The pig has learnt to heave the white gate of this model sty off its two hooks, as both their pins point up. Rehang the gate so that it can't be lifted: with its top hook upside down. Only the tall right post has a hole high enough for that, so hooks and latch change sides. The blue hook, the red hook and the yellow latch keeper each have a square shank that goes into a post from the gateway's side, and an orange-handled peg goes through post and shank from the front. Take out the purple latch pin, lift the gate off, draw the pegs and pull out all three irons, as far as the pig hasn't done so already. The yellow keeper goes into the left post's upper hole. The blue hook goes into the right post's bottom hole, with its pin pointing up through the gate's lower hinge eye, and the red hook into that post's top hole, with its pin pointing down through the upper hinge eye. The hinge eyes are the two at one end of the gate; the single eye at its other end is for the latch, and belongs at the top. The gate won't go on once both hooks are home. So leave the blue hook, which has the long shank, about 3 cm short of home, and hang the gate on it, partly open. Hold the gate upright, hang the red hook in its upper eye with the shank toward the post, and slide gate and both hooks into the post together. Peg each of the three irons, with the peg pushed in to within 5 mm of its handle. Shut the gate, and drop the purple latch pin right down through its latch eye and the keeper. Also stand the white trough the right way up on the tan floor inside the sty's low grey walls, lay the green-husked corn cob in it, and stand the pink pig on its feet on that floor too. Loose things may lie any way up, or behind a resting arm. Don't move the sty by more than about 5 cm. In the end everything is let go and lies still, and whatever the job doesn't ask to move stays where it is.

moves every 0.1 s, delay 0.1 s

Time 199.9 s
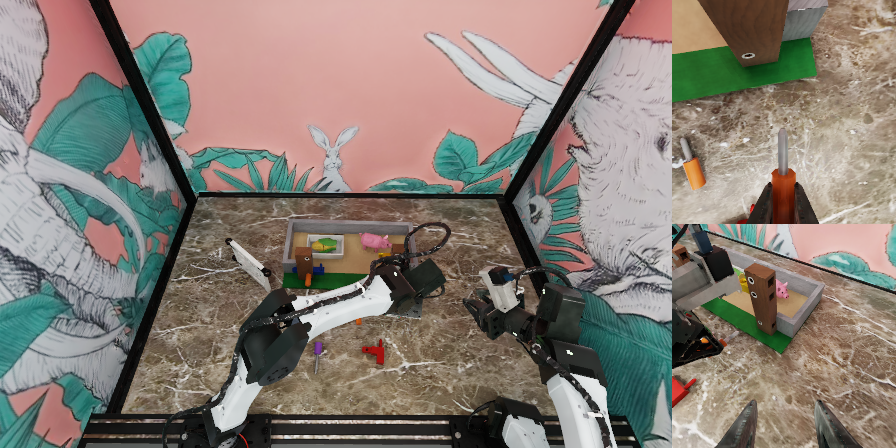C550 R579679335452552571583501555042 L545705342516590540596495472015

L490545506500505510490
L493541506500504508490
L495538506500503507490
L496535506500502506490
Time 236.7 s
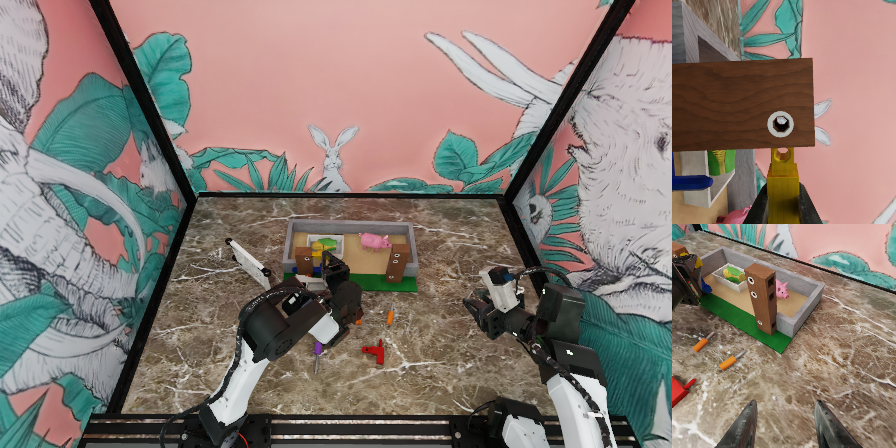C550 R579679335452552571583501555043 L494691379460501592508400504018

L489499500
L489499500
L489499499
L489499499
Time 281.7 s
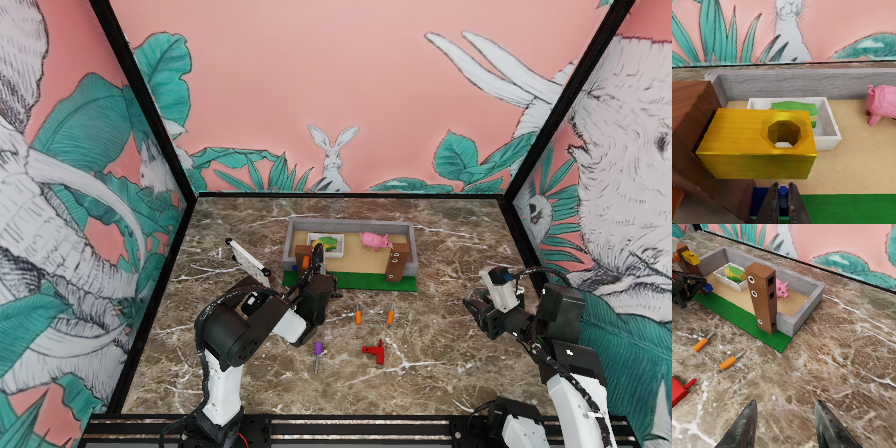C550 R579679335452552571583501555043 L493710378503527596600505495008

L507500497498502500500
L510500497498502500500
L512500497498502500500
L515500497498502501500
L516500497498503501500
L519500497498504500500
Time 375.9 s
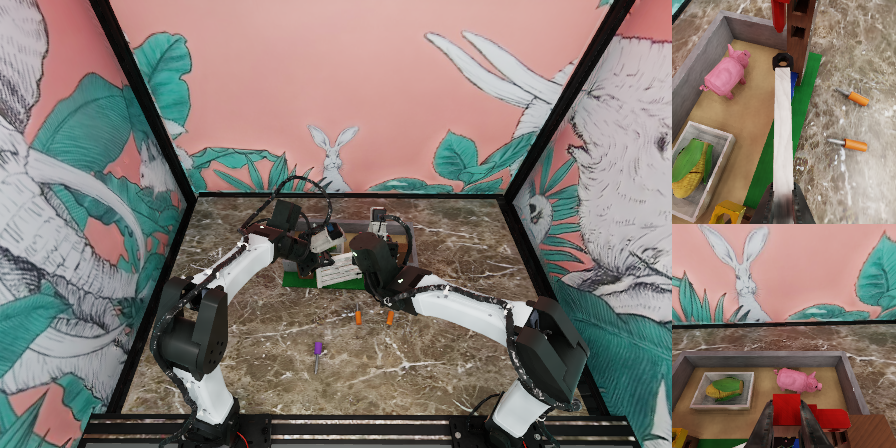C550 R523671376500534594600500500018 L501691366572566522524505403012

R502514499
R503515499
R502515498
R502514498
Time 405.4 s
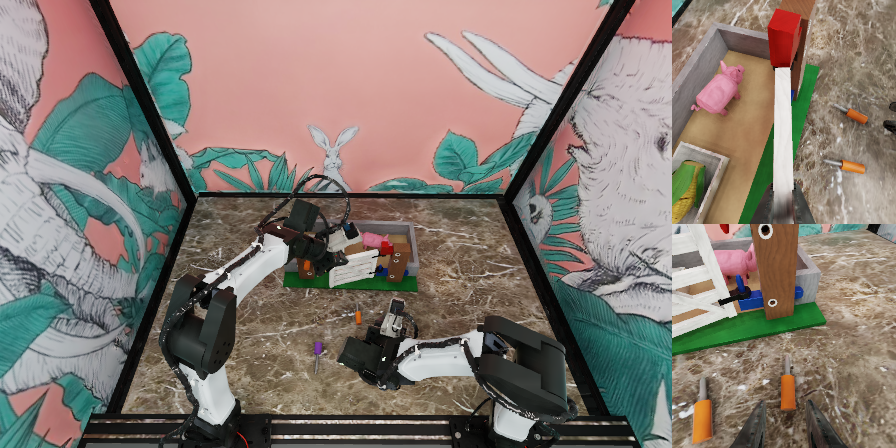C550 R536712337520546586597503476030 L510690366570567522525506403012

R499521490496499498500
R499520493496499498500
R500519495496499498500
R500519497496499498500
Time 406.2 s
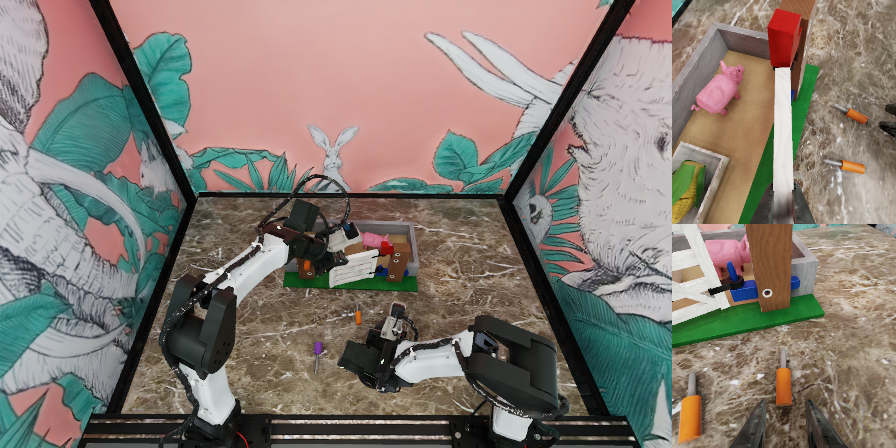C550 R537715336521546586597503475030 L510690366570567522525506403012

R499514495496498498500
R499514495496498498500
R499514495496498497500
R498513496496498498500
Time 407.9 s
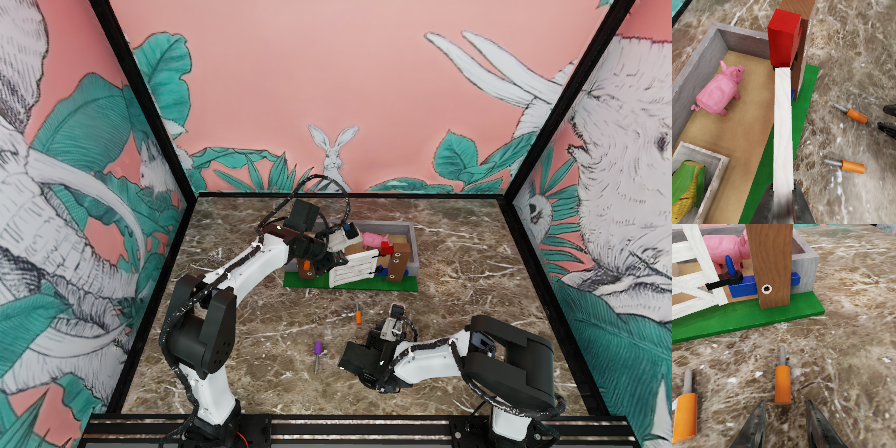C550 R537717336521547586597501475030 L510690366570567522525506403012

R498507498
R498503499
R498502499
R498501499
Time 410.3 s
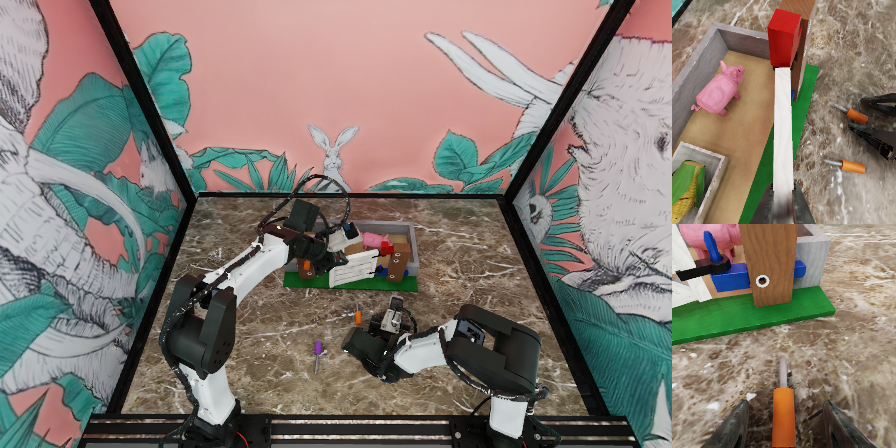C550 R539723344522549584597500475054 L510690366570567522525506403012

R500504502
R500503500
R500503500
R499503500
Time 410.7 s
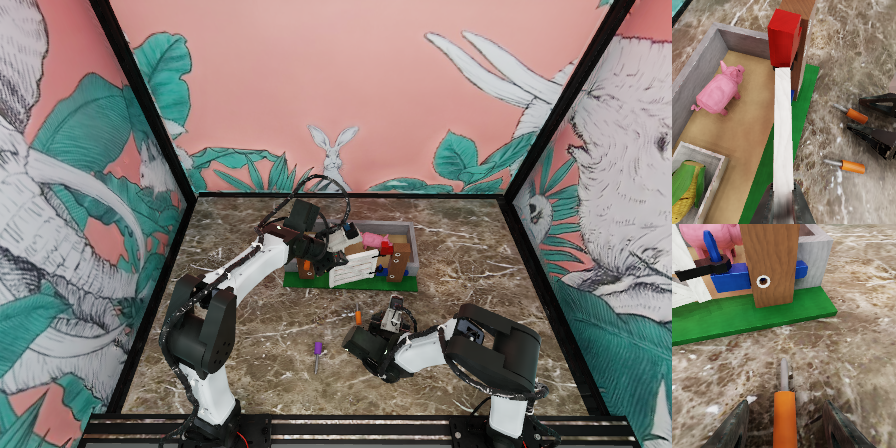C550 R539723344522549585597500475054 L510690366570567522525506403012

R499503500
R499503500
R499502500
R499502500
R500502500
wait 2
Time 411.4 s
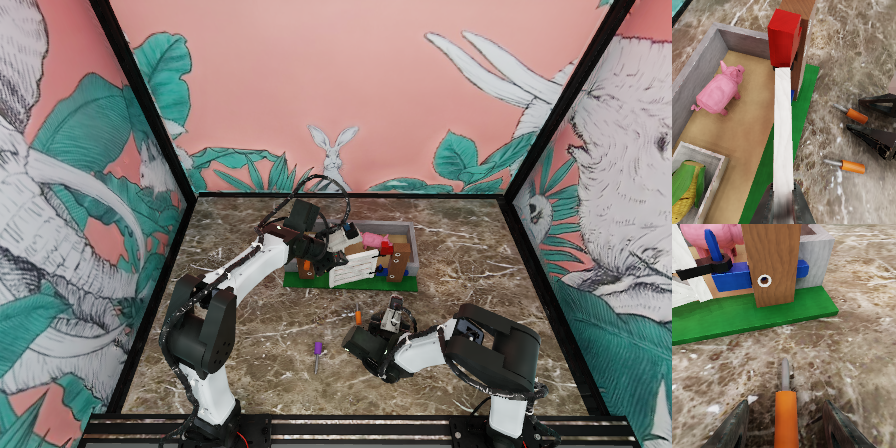C550 R539723344522549585597500475054 L510690366570567522525506403012

hold
hold
R500501500499499501460
R500501500499500501460
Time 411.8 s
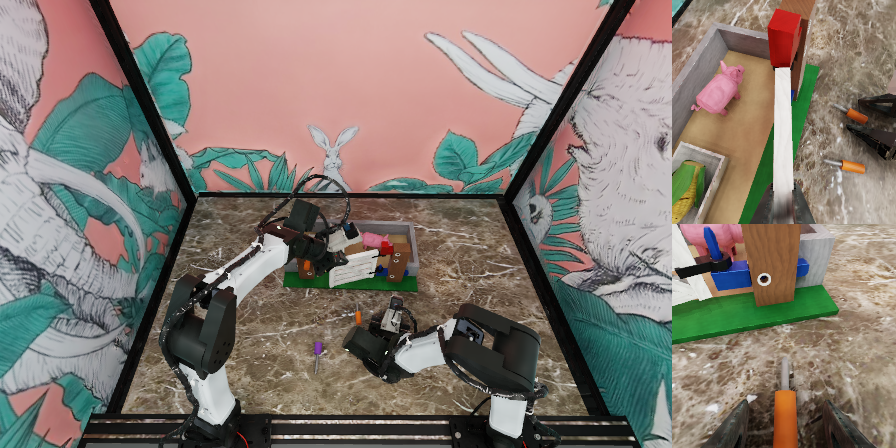C550 R539724344521549584597500476036 L510690366570567522525506403012

R499500500499500501464
R499499500500500501485
R499499500500500500487
R499499500500500500487
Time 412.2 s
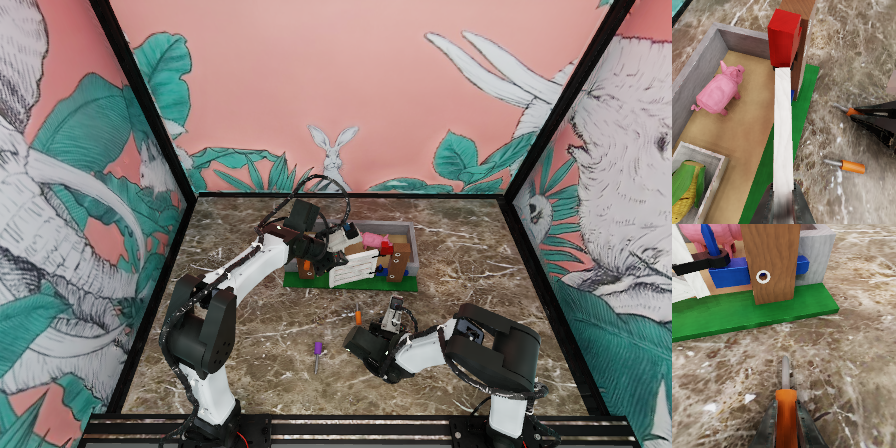C550 R539724344521550584597500476014 L510690366570567522525506403012

R499499500500500500487
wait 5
R499494500
R499488501
R499475502500499502490
R499461504501498505490
R498448509502496511490
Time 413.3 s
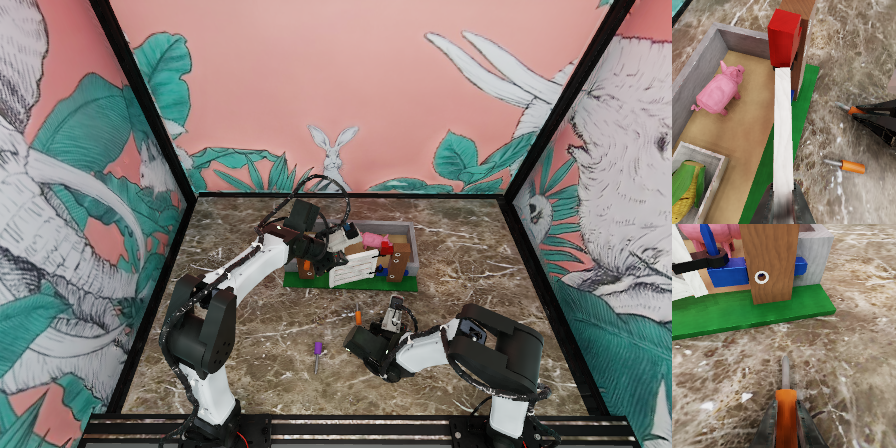C550 R540720344521551584597499477014 L510690366570567522525506403012

R500445513503493515490
R502447515503490517490
R502451515503486519490
R497452516504484520490
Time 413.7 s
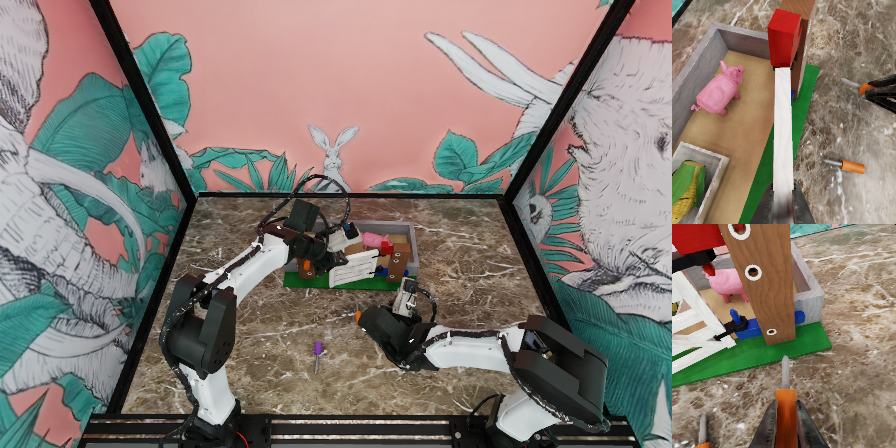C550 R542703348508551586597516482014 L510690366570567522525506403012

R493451518505483521490
R489458518506484518490
R489465518506485515490
R488477514505488510490
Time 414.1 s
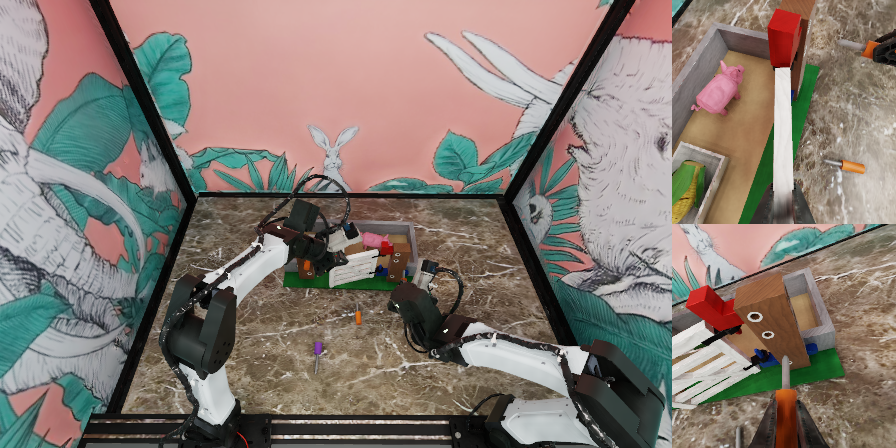C550 R543691354491548587594533492014 L510690366570567522525506403012

R488482512505491507490
R488483507505493506490
R490483506505495506490
R491483506506497506490
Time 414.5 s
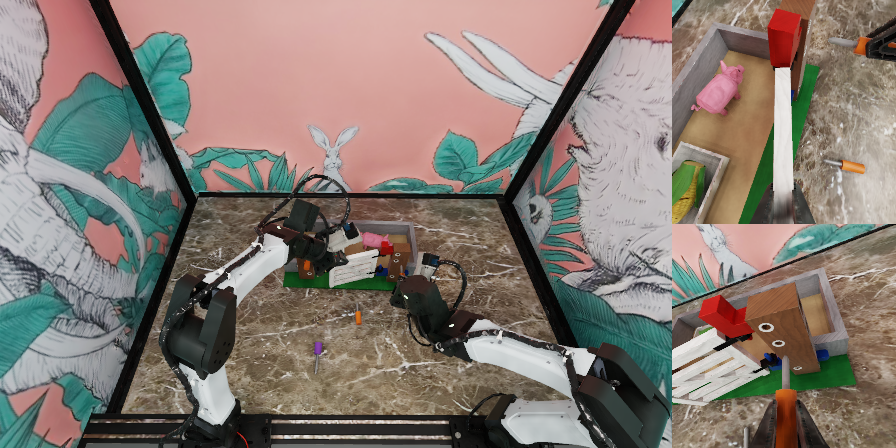C550 R542691355485549586594534497014 L510690366570567522525506403012

R492483506506498506490
R493482506506499506490
R493483506506499505490
R493483506506499505490
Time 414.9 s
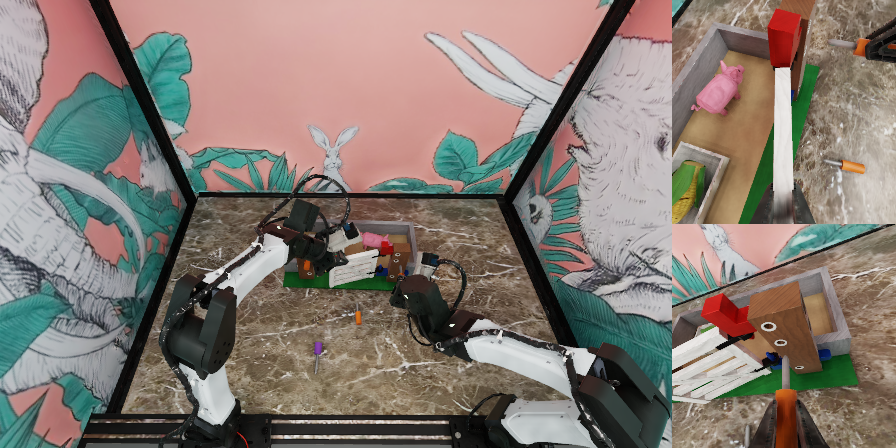C550 R542691355484549585594534498014 L510690366570567522525506403012

R493483506506499505490
R493483505506499505490
R493483506506499505490
R494484505505499505490
R495485505505499505490
R494485505505499505490
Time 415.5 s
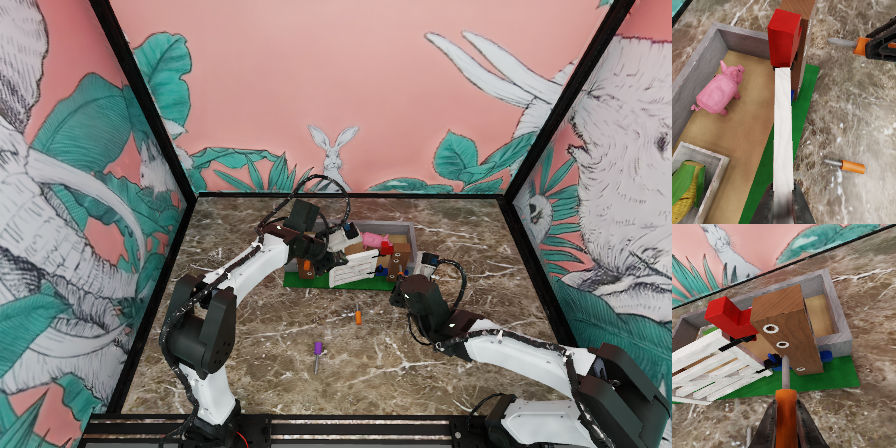C550 R542691355484548586594535498014 L510690366570567522525506403012

R494485505505499505490
R495485504505499504490
R495486504505499504490
R495486504505499504490
R495486504505499504490
R495486504504499504490
R495487504504499504490
R495487504504499504490
R495486504504499504490
R495487504504499504490
R495486504504499504490
R495486504504499504490
R495487504504499504490
R495486504504499504490
R495486504504499504490
R495487504504499504490
R495487504504499504490
R495486504504499504490
R495486504504499504490
R495487504504499504490
R495486504504499504490
R495487504504499504490
R495487505504499503490
R495487507503499502490
R495488508503499501490
R495488510502499500490
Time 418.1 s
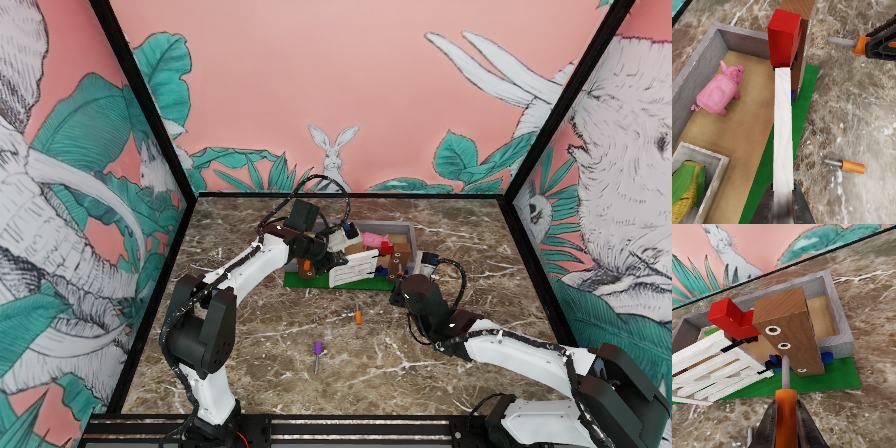C550 R542690356484548586594535499014 L510690366570567522525506403012

R496490508
R496490506
R496490504502499502490
R496490504502499502490
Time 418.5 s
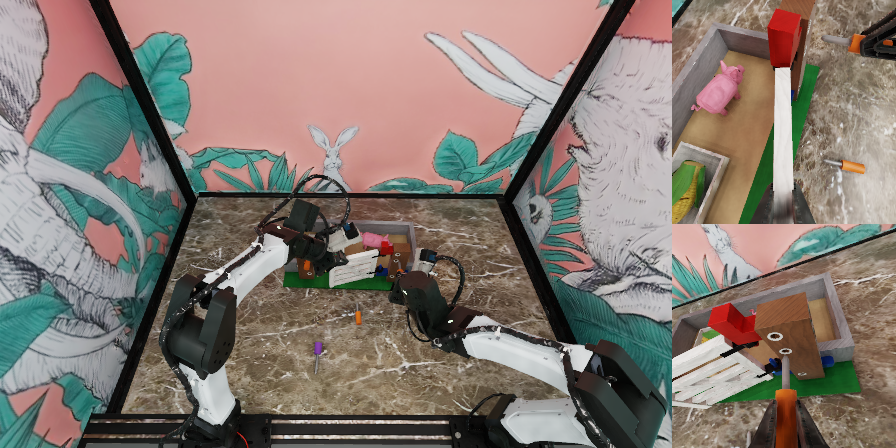C550 R542690357484549586594533498014 L510690366570567522525506403012

R496490504503499503490
R495489505503500503490
R496489505503500503490
R496489505503500503490
R496489505503500503490
R496488505503500503490
R496488505503500503490
R496488505503500503490
R496489505503500503490
R496489504503500503490
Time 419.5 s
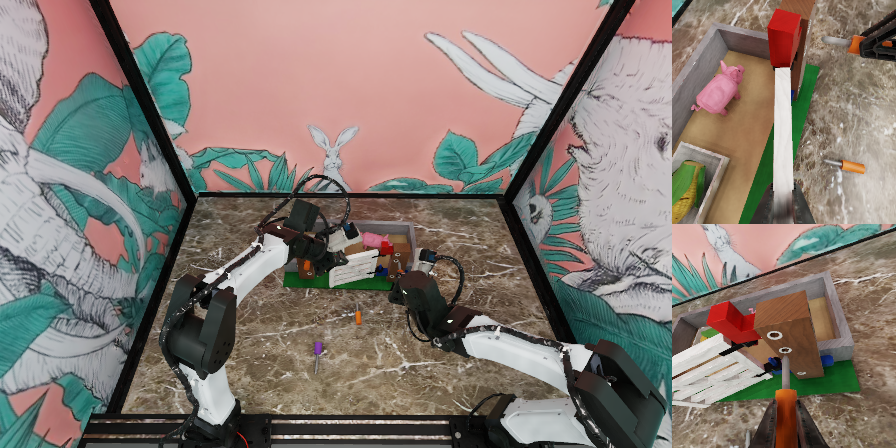C550 R541690357484549586594533499014 L510690366570567522525506403012

R496490504503500503490
R497492503503500502490
R497492503503500502490
R497492503503500502490
R497492503503500502490
R497492504503500502490
R498492504503500502490
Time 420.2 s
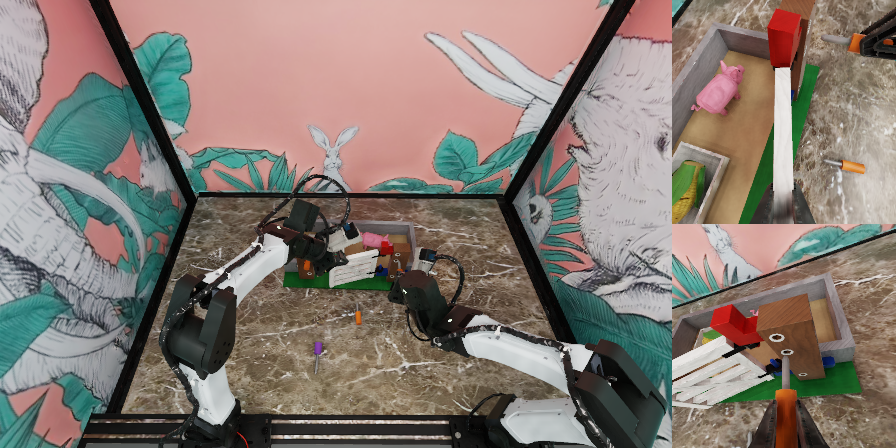C550 R541689357484549586594533499014 L510690366570567522525506403012

R498493503502500502490
R498493503
R498494502
R498494502
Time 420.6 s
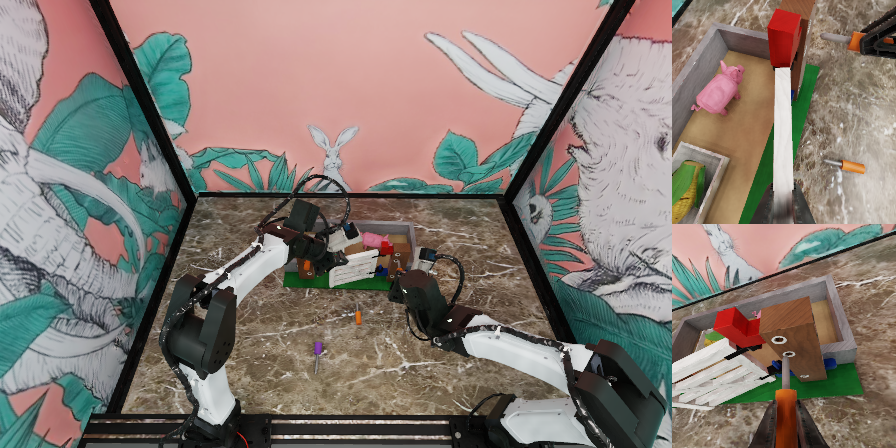C550 R541689357484548586594534499014 L510690366570567522525506403012

R498495502
R498495502
R498495502
R498495502
R498495502
R499496502
R499497501
hold
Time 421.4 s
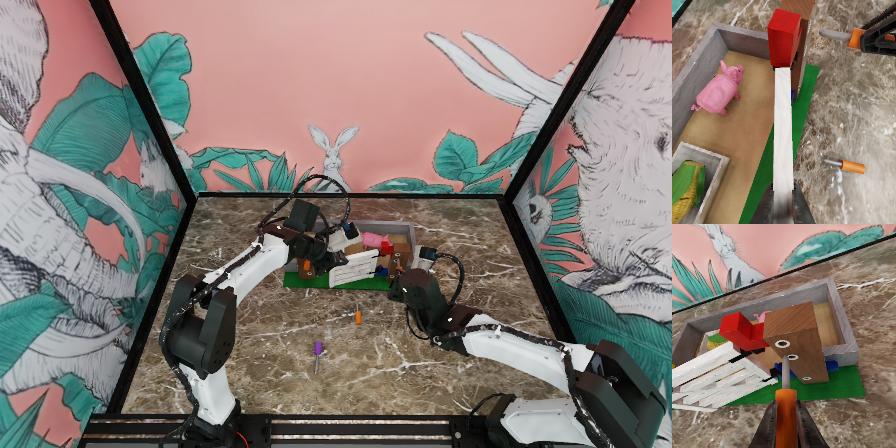C550 R541688358483547587594534499014 L510690366570567522525506403012

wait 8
R500500503
R500500506
R500500506
R499501504
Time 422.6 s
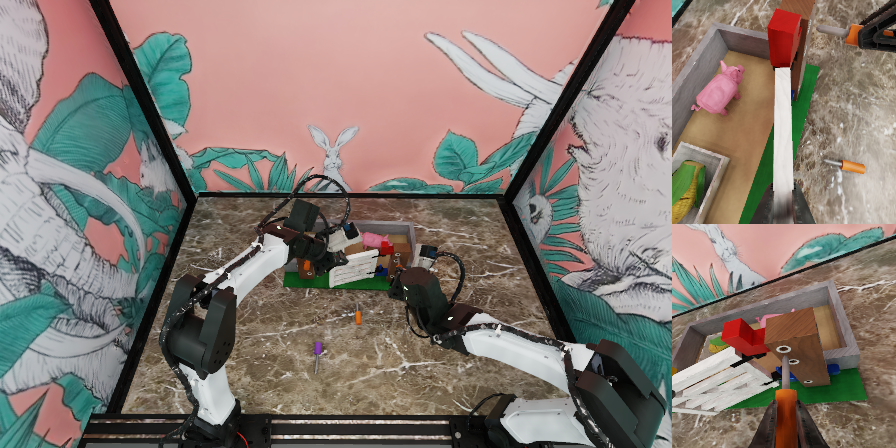C550 R541687359483546587593536499014 L510690366570567522525506403012

R499503501
R499503500
R500503500
R500503500
R500503500
R500503500
R500503500
R500503500
R500502500
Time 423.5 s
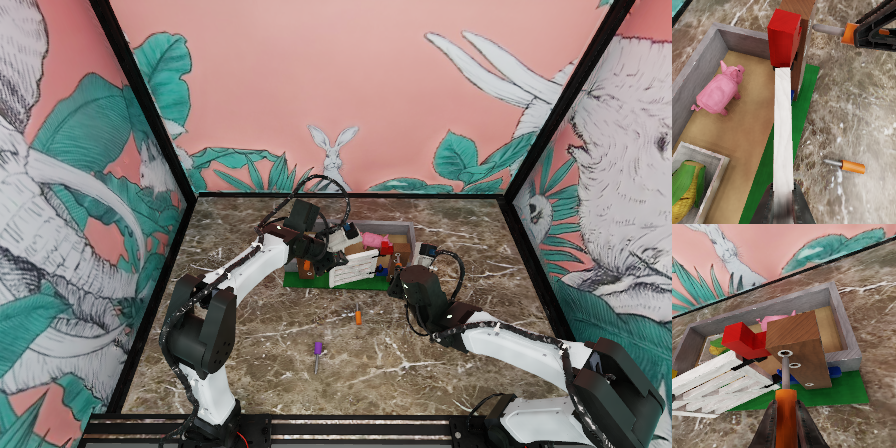C550 R541687360483546587594535499014 L510690366570567522525506403012

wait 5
R500501501
R500501502
R500501505
R500500507501500500490
R500500506
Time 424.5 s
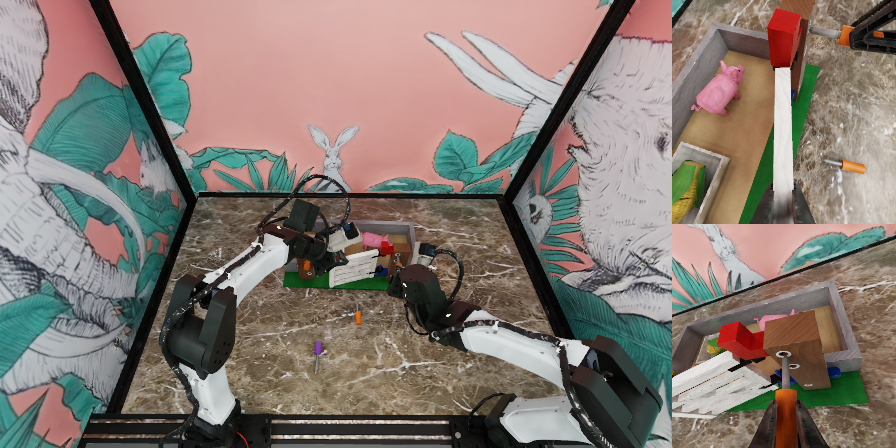C550 R541688360483547587594534499014 L510690366571567522525506403012

R500499509503500501490
R500498511503500501490
R500498511503501502490
R501496512504501502490 L499501498
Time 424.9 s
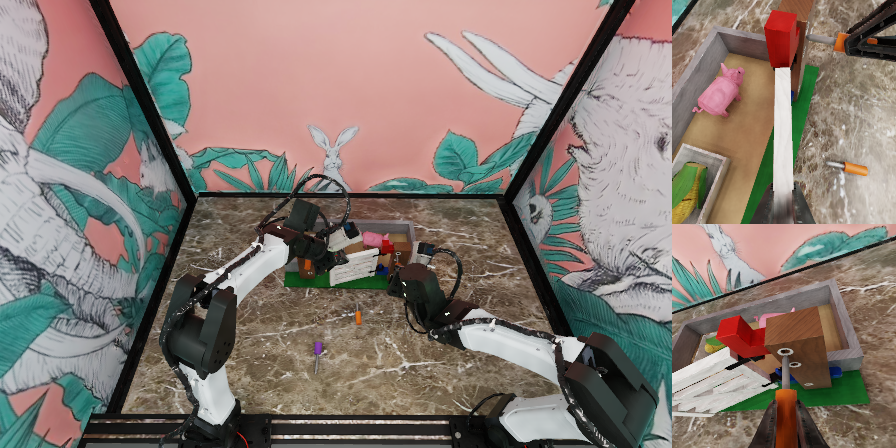C550 R540689362483547586594533500014 L510690367571567523525508403012

R500500500500500500490 L498501497
R500500500 L498501497
L498501496
L498501496
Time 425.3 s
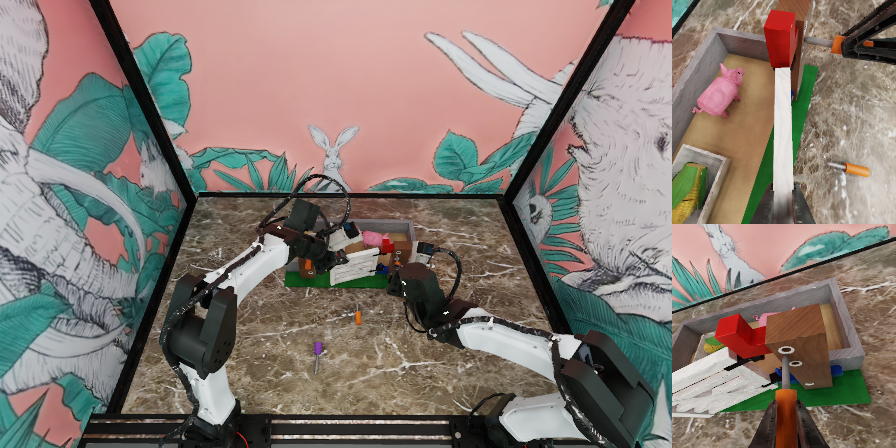C550 R540689362483547586594533500014 L510690367571566524525508403012

R501497500501501500490 L498501496
R501494499501503501490 L498501496
R501492499501503501490 L498501496
R501492502500504501490 L498501497
R503492504499504501490 L498501497
R503493506500501502490 L498501496
R503494507501498502490 L498501496
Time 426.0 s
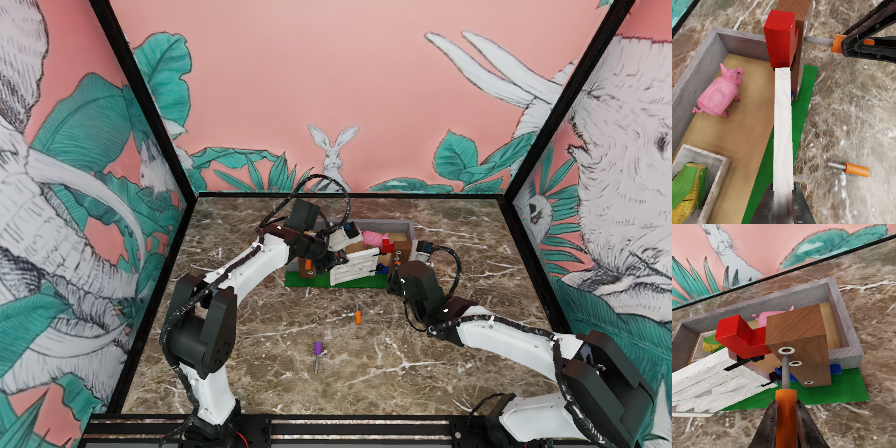C550 R540689362484550585595532499014 L510690367571566524525508403012

R502494508504497503490 L498501497
R502494510507497503490 L498501497
R500500500500500500490 L498501496
R500500500500500500490 L498501495
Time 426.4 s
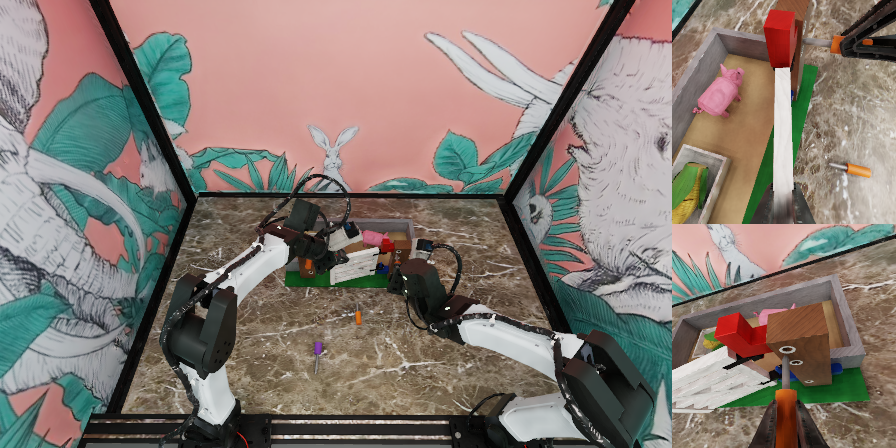C550 R541689363481550585595532502014 L510690367571566524525509404012

L498501495
L498501495
L498501495
R500496500503505502490 L498501495
R500493500507508503490 L498501495
R501493501507509503490 L498501495
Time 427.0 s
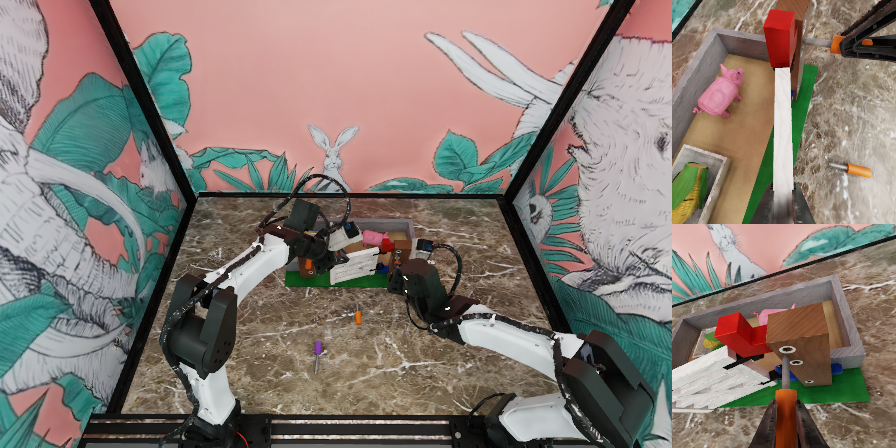C550 R541689363482549585595533501014 L510690367571566524525509404012

R502493503504508503490 L498501495
R503494504499506502490 L499501495
R504495506499501502490 L499501495
R505495507500497501490 L499501495
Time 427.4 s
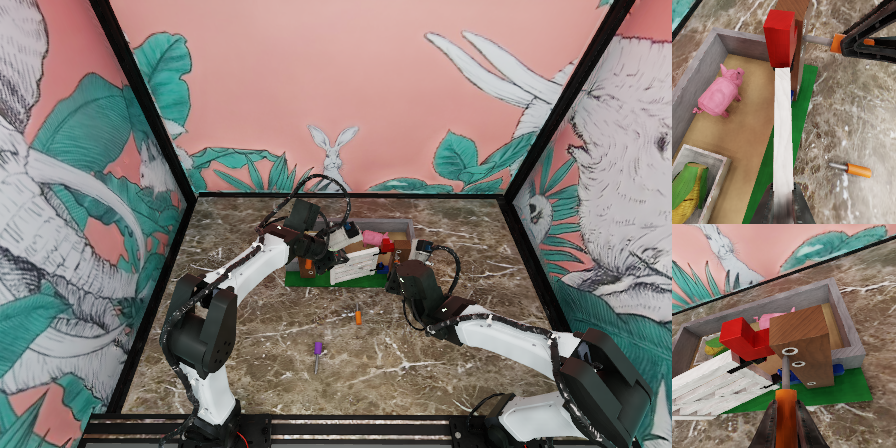C550 R540688363484549586594534498014 L510690367571566524525509404012

R504496508504495502490 L499501495
R500500500500500500490 L499501495
R500500500500500500490 L499501495
L499501495
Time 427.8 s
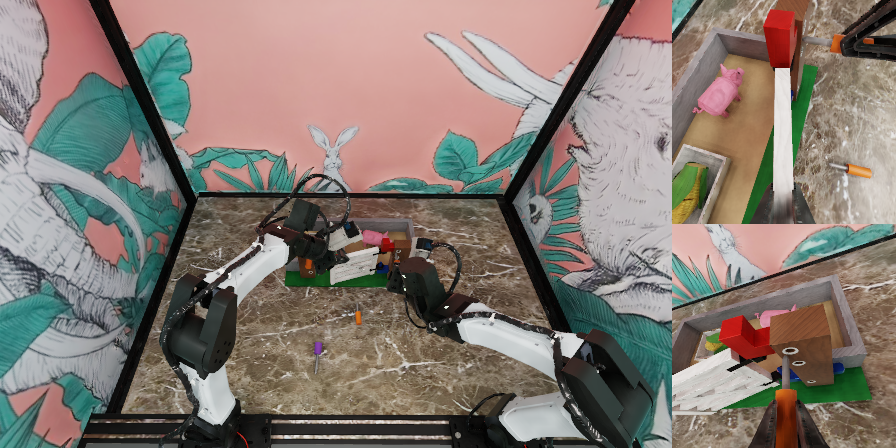C550 R540688363482550585594534501014 L510690367571566524525508404012

R502500501 L499501495
R500500498 L499501495
R500500497 L499501495
R501500493 L499501495
R502500490 L499501495
R502500486 L499501495
R502500484501502500490 L499501495
R504501483 L499501495
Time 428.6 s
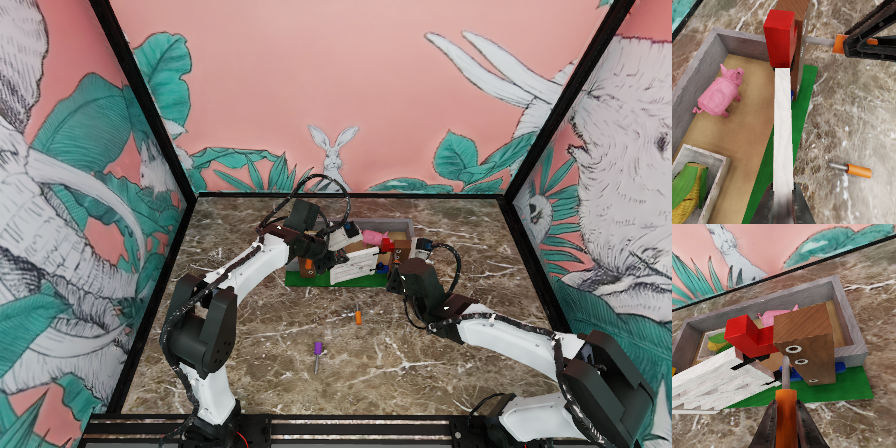C550 R539687362481549585594535501014 L510690367571566524525508404012

R507505485 L499501495
R508506485501503498490 L499501495
R508506485503503498490 L499501495
R507505484504503498490 L499501495
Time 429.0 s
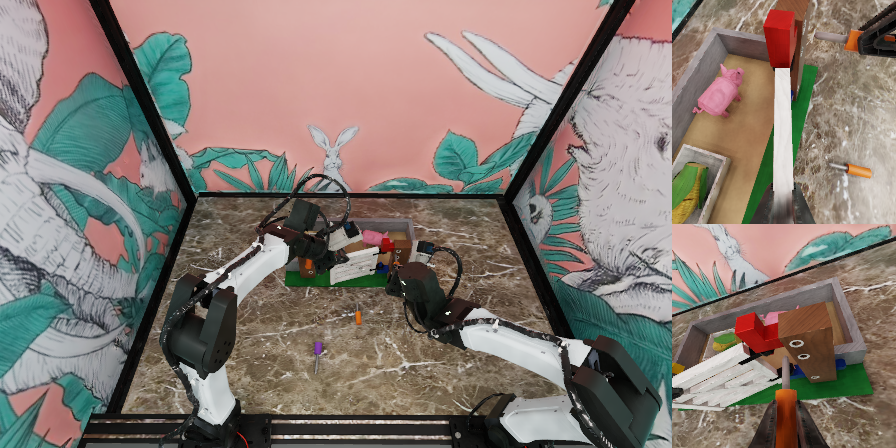C550 R539687359482548586594534500014 L510690367571566524525508404012

R506502489503503499490 L499501495
R506499493503503500490 L499501495
R506499495502502500490 L499501495
R505500495 L499501495
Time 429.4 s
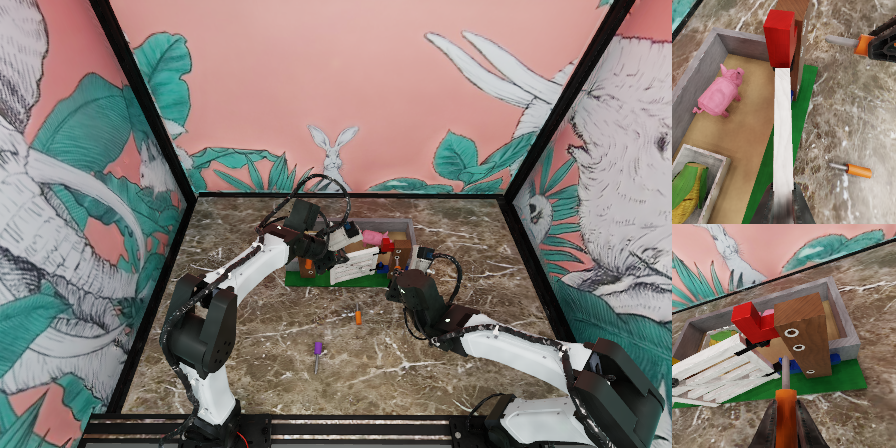C550 R540687358484546587594533500014 L510690367571566524525508404012

R504501494 L499501495
R504502494 L499501495
R504502494 L499501495
R504502494 L499501495
R504502494 L499501495
R504502494 L499501495
R504502494 L499501495
R504502495 L499501495
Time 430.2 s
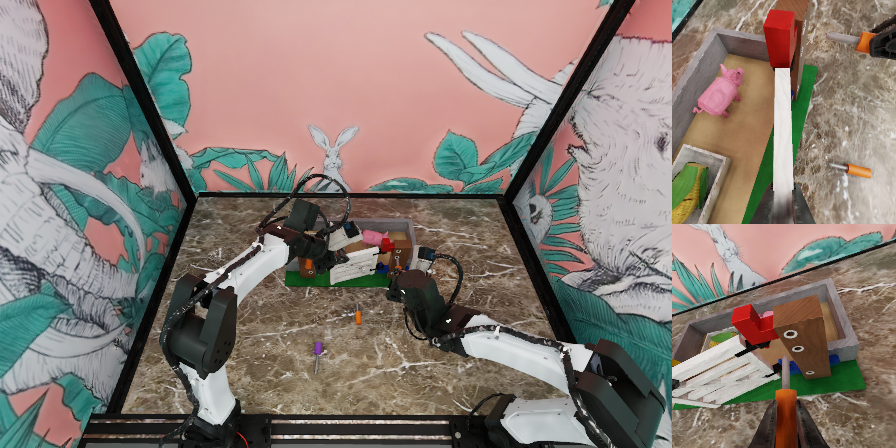C550 R540687357484545588594533500014 L510690367571566524525508404012

R502502497 L499501495
R501501499 L499501495
L499501495
L499501495
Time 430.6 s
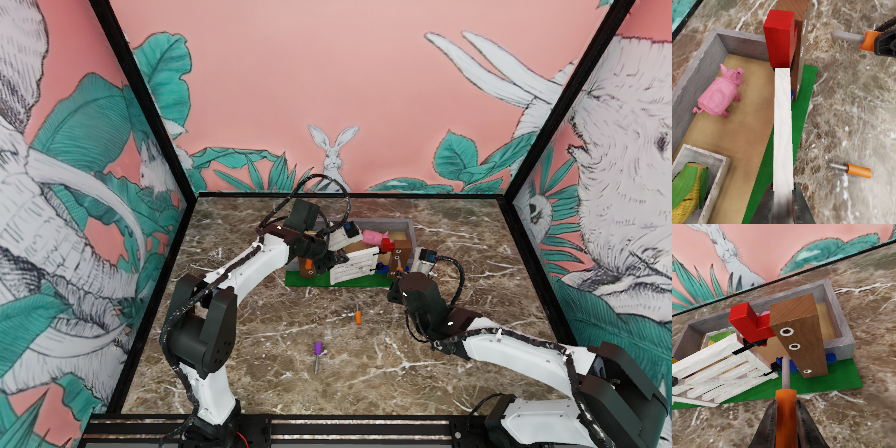C550 R541687357485545588594533499014 L510690367571566524525508404012

R500502499 L499501495
R500502499 L499501495
R500502499 L499501495
R500502499 L499501495
R500502499 L499501495
L499501495
L499501495
L499501495
L499501495
L499501495
L499501495
L499501495
L499501495
L499501495
L499501495
L499501495
L499501495
L499501495
L499501495
L499501495
L499501495
L499501495
L499501495
L499501495
R500500502500499500490 L499501495
R501500505 L499501495
R501501508499498500490 L499501495
R501501510499497500490 L499501495
R500501511499497500490 L499501495
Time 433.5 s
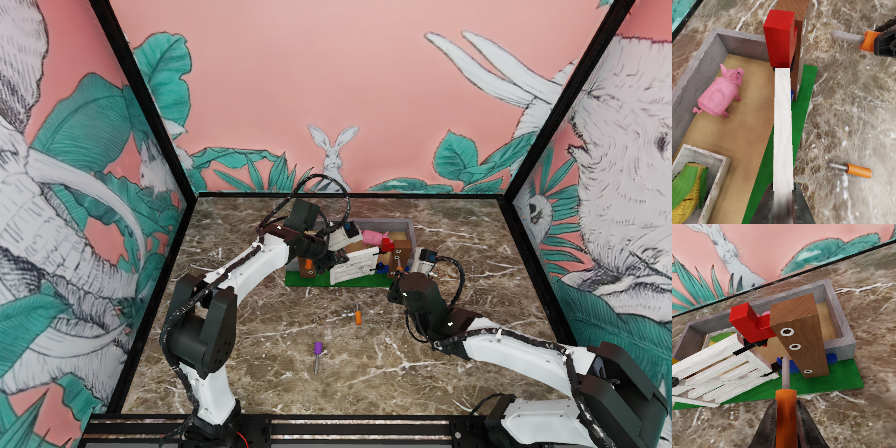C550 R541687357484545588594534499014 L510690367571566524525508404012

R498501512499496499490 L499501495
R497500512499496500490 L499501495
R497498513499495500490 L499501495
R496495511500496501490 L499501495
